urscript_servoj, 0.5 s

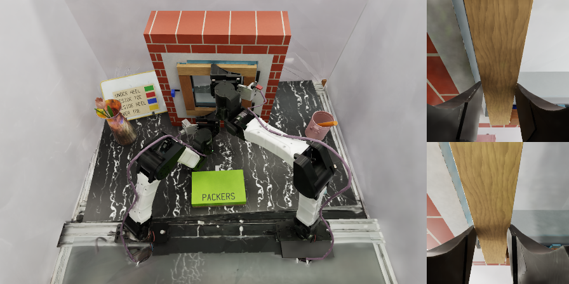R joints 43 105 89 15 46 91, 472 7 371, 100 -6 0, 0 0 -100, 39. L joints -39 126 57 69 -35 -90, 472 10 132, 100 -7 0, 0 0 100, 39. Camera -179 -1 964, 52 3 -85, -1 -100 -4
servoj([0.7469, 1.8281, 1.5524, 0.2662, 0.8110, 1.5828]) # right
rq_move(144) # right
servoj([-0.6836, 2.1947, 0.9909, 1.2015, -0.6153, -1.5699]) # left
rq_move(144) # left

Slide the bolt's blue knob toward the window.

servoj([0.7461, 1.8319, 1.5424, 0.2998, 0.8129, 1.5747]) # right
rq_move(28) # right
servoj([-0.6820, 2.2006, 0.9952, 1.2131, -0.6161, -1.5633]) # left
rq_move(27) # left
